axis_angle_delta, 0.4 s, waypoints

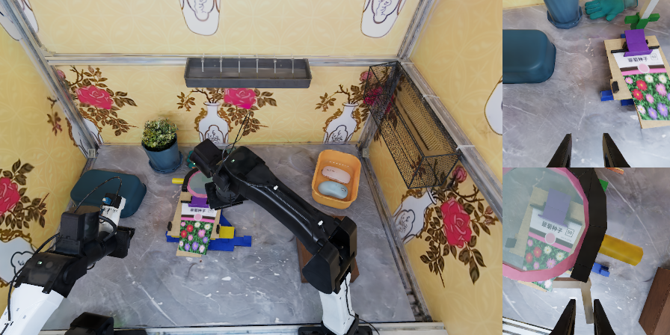R 307 -11 245, 35 10 -93, 28 -96 0, 17. L 237 257 202, 69 -14 -71, -20 -98 0, 29. Camera -133 -62 902, 64 -2 -76, -2 -100 1

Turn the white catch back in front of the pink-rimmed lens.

right position: -1.5 -3.4 2.7; rotation: -0.44 -0.25 -0.86 0.9; gripper: 1.8
left position: 0.0 0.0 0.0; rotation: 0.16 0.80 -0.58 0.1; gripper: 3.0
